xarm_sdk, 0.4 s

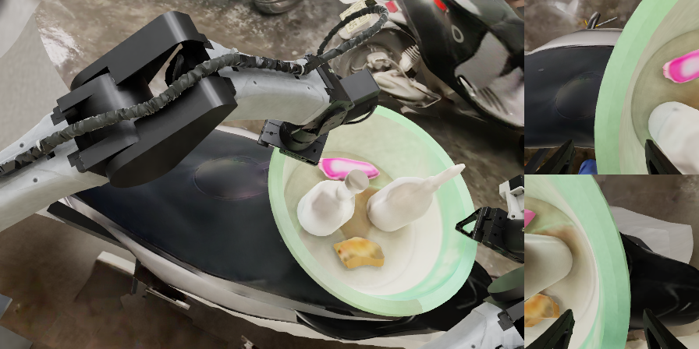R 436 -544 1009, 32 5 -95, 2 -100 -5, 67. L 438 -135 986, 33 -11 -94, 2 -99 12, 64. Camera -2 1 1570, 52 -16 -84, 29 -89 35
right.set_servo_cartesian([435.8, -544.3, 1008.9, -177.0, -18.7, 0.0])
right.set_gripper_position(607)
left.set_servo_cartesian([437.6, -135.5, 986.4, 172.5, -19.3, 3.4])
left.set_gripper_position(587)

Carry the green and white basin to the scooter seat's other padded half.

right.set_servo_cartesian([438.7, -547.2, 989.0, -177.5, -19.2, 0.1])
right.set_gripper_position(598)
left.set_servo_cartesian([437.3, -135.5, 961.3, 172.5, -19.3, 3.4])
left.set_gripper_position(581)
